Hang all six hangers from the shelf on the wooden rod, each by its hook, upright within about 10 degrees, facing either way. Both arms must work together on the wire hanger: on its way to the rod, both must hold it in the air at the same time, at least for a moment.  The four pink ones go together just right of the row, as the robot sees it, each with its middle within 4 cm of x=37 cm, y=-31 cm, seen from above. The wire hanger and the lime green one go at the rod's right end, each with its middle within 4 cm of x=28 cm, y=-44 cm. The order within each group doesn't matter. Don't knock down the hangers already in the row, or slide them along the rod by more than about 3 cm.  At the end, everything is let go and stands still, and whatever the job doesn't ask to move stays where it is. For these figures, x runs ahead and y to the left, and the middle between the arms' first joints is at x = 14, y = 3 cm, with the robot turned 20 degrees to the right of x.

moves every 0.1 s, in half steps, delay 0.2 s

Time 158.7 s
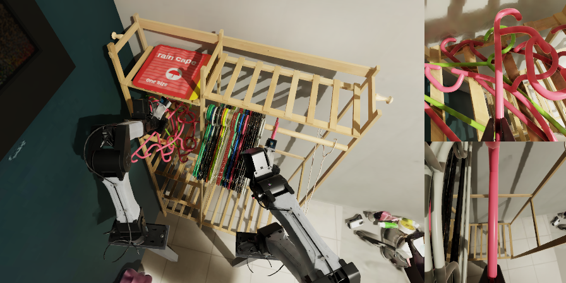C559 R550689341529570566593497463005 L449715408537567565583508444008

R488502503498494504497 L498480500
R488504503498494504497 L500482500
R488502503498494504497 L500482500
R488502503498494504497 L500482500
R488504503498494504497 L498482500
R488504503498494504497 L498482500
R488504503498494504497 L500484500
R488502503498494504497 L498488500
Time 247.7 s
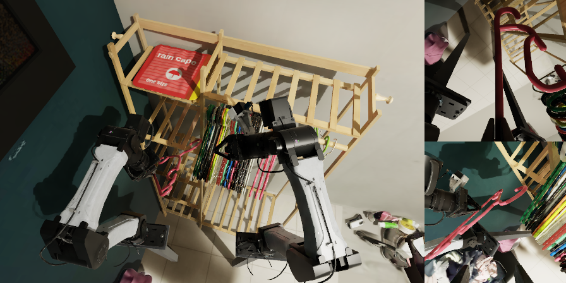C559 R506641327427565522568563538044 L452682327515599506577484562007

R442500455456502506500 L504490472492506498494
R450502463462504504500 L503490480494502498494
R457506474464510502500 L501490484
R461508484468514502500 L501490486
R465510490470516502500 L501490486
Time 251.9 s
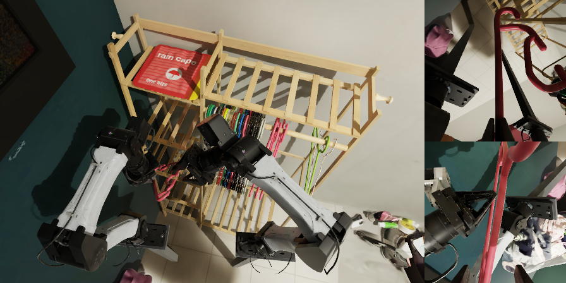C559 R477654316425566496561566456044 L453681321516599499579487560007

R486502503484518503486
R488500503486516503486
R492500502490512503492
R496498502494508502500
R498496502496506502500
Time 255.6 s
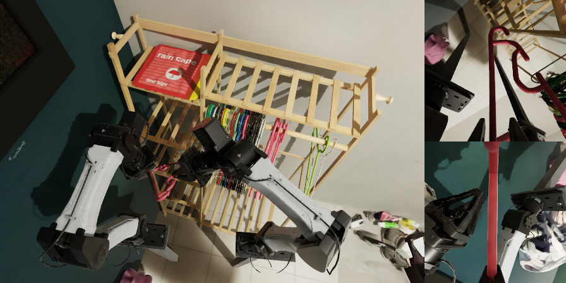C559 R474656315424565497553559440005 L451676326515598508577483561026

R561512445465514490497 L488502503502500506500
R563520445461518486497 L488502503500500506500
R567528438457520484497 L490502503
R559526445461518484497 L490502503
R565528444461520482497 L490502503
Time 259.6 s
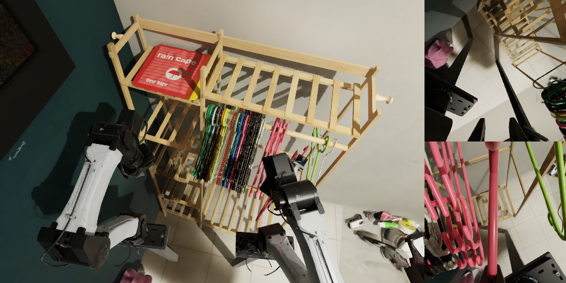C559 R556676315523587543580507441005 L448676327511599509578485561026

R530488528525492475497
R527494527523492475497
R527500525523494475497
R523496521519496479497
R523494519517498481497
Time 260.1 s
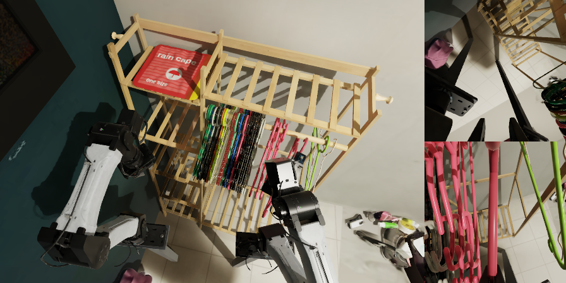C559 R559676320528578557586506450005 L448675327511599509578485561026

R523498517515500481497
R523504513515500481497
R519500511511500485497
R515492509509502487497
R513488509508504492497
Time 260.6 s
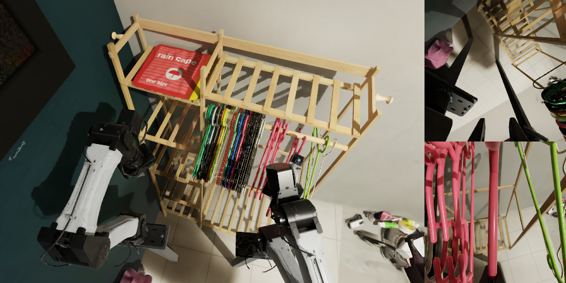C559 R561678322531571563589501454005 L448675327511599509578485561026

R512492507508506494497
R512492505506506494497
R510494505506506494497
R510494503504504496497
R510496503504504496497
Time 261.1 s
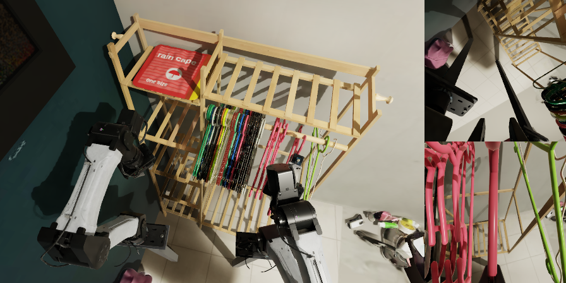C559 R562677322533569565589500455005 L448675327511599509578485561026

R510496503504504496497
R508496504506504496497
R508496504506504498497
R508496504506504498497
R508496504504504498497
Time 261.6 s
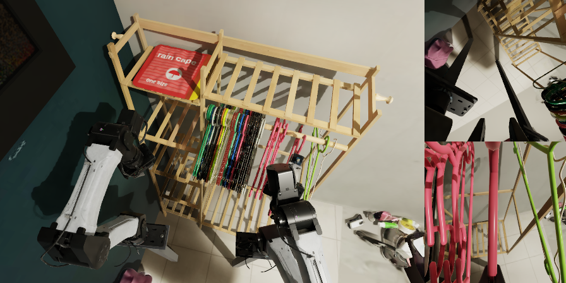C559 R562677322533569565589499455005 L448675327511599509578485561026

R506496504504504498497
R506496504504504498497
R506496504504504498497
R506496504504504498497
R506496504504504498497
R506496504504504498497
R506496504504504498497
R506496504504504498497
R506498504504504498497
R506498502
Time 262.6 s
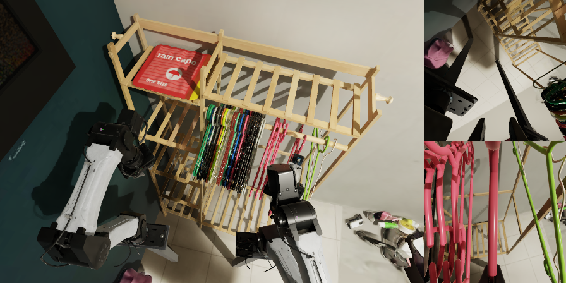C559 R562677322533568565589499455005 L448675327511599509578485561026

R504500502
hold
hold
hold
hold
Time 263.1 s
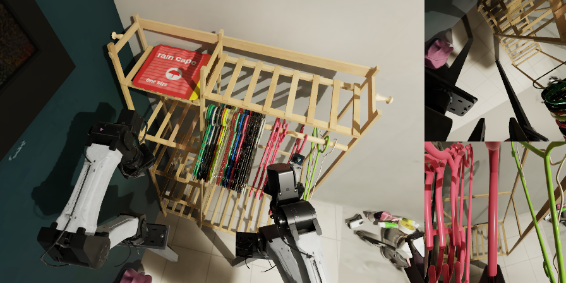C559 R563677323534567565589499454005 L448675327511599509578485561026

hold
hold
hold
hold
hold
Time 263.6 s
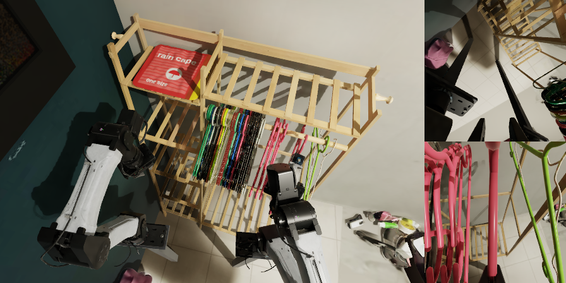C559 R563677323535567565588499453005 L448675327511599509578485561026

hold
R504498508
R509496516
R511498527
R510500536496494502497
R506508542496490502497
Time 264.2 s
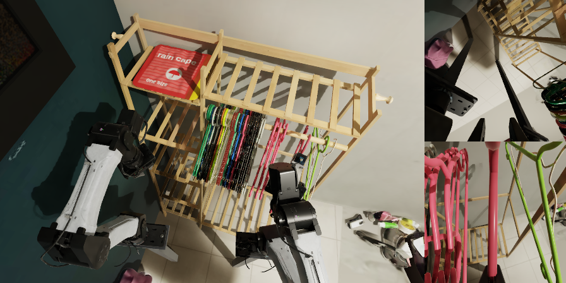C559 R565676324538566565587500450005 L448675327511599509578485561026

R504514546496488502497
R490520547498482502497
R480522545498478502497
R468520542500474502497
R462518538502474502497
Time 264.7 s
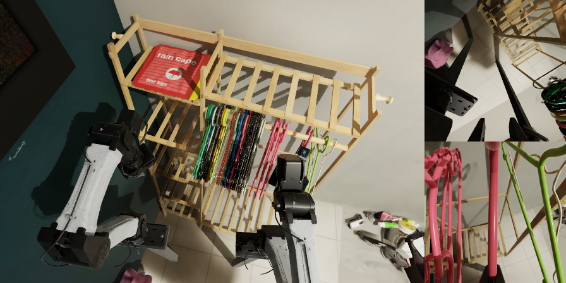C559 R568679330538569562586498449005 L448675327511599509578485561026

R460516534502474504497
R460516530502476504497
R465512526500480502497
R471512520500484502497
R477512517500486502497
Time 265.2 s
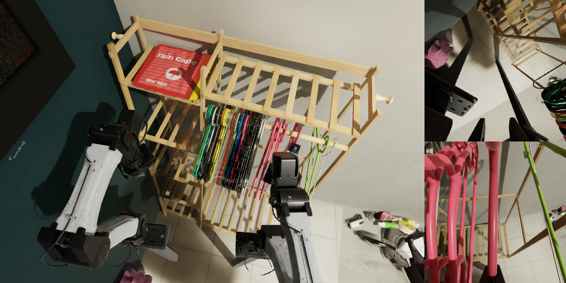C559 R564684335531569565591498458005 L448675327511599509578485561026

R483514513500488502497
R483514511500488502497
R483514511500488502497
R484514509500490502497
R486510509500490502497
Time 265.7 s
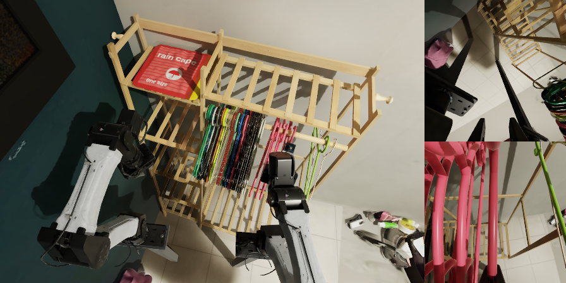C559 R562687336529569566592498461005 L448675327511599509578485561026

R486506509500490502497
R486500507500490502497
R486500507500492502497
R488502505500492502497
R488502505500492502497
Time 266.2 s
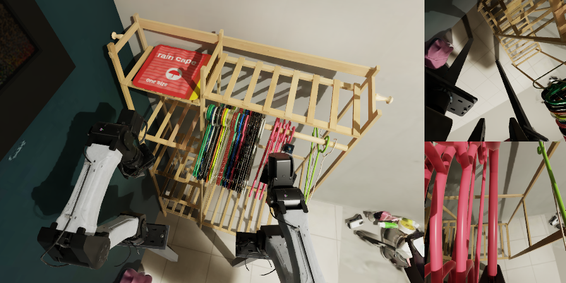C559 R562688337528569566592499462005 L448675327511599509578485561026

R488502505498492502497
R488500505498492502497
R488500505500492502497
R488500505500492502497
R488500505500492502497
R488500505498492502497
R488500505498492502497
R490500503498492502497
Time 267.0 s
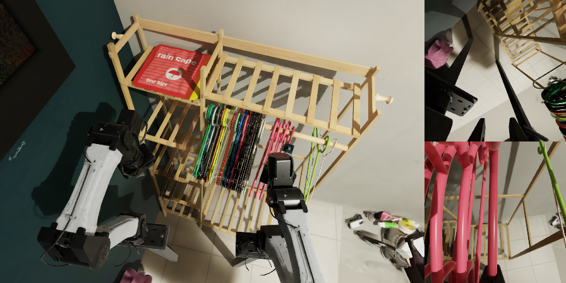C559 R562688337528569567593499462005 L448675327511599509578485561026

R490500503500494502497
R490500503498494502497
R492500502498494502497
R492500502498494502497
R492500502498494500497
R492500500498494500497
R492500500
R492500500
R492500500
R492500500
R494500500
R494500500
R496500500
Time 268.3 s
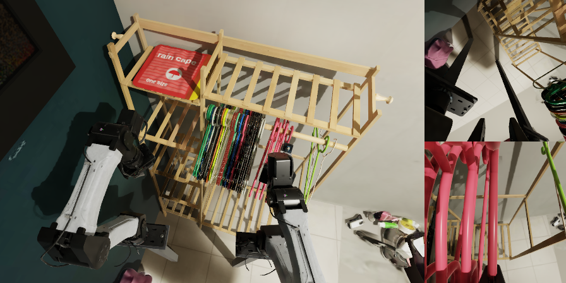C559 R561688337527569567593499464005 L448675327511599509578485561026

R496500500
R496500500498496502514
R496500500500496502512
R496500500500496502509
R494498500
R494500500
R496500500
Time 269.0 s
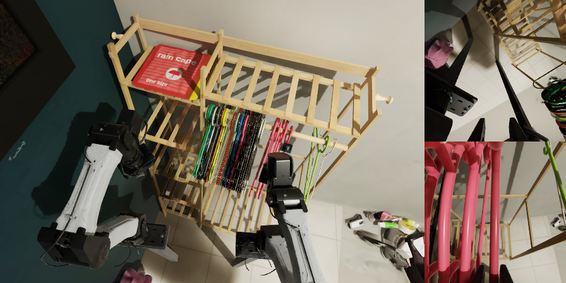C559 R561688337526569567594499465016 L448675327511599509578485561026

R493492488
R489482477
R484472459
R485462447
R489456439
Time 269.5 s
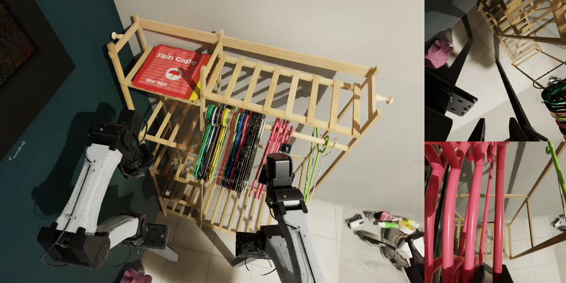C559 R559688336525569568594499467016 L448675327511599509578485561026

R492458434494506500500
R497470438492508498500
R503478442490510499500
R509484449492512498524
R514484457494512498524
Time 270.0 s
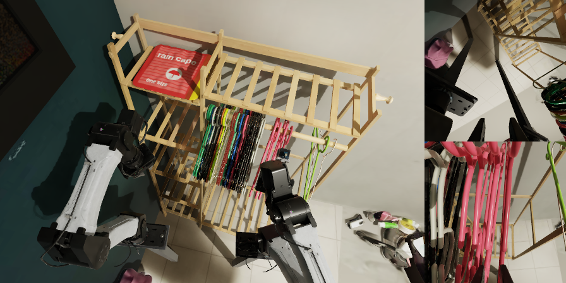C559 R554679328521568571596501471016 L448675327511599509578485561026

R514488469496512498513
R515490477498510498500
R515492483498508498500
R513492487500506498500
R511490489
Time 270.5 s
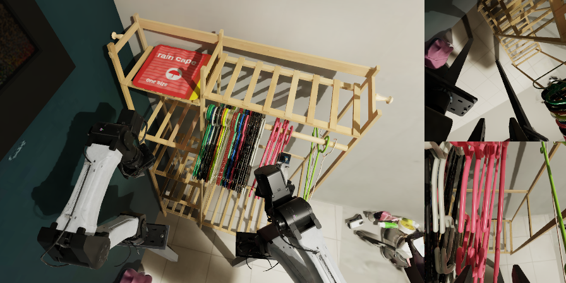C559 R554678323523570568595500468039 L448675327511599509578485561026

R512490491
R510492491
R510492491
R510492491
R510492491
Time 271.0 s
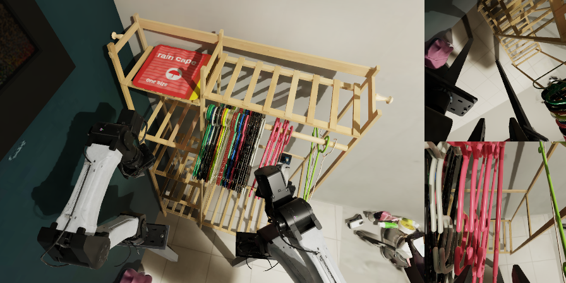C559 R554678323523569568595500468039 L448675327511599509578485561026

R510492491
R510492491
R510492491
R510492491
R508492492
R506494494
R504498496
hold
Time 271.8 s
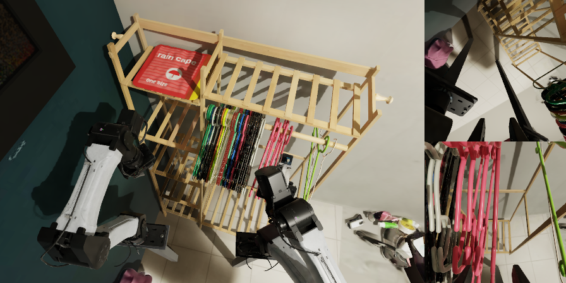C559 R555677322524569568594500467039 L448675327511599509578485561026

hold
hold
hold
hold
hold
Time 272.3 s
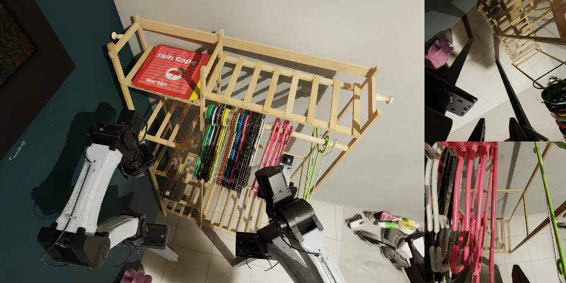C559 R555677322525569568594499466039 L448675327511599509578485561026

hold
hold
hold
hold
hold
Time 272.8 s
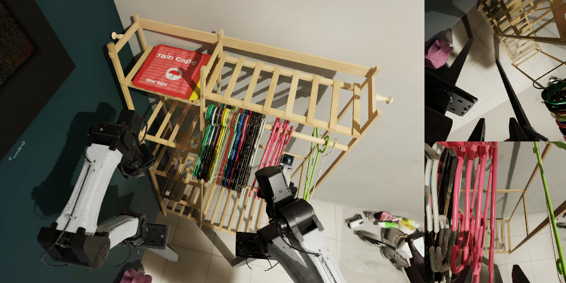C559 R555677322525569568594499466039 L448675327511599509578485561026

hold
hold
hold
hold
hold
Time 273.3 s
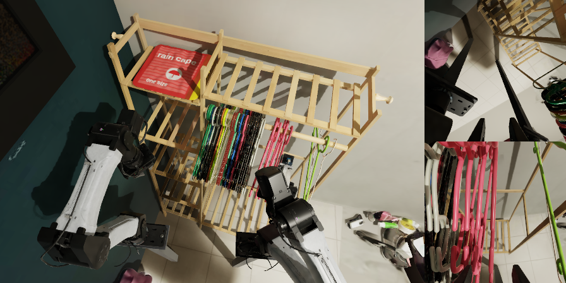C559 R555677322525569568594499466039 L448675327511599509578485561026

done
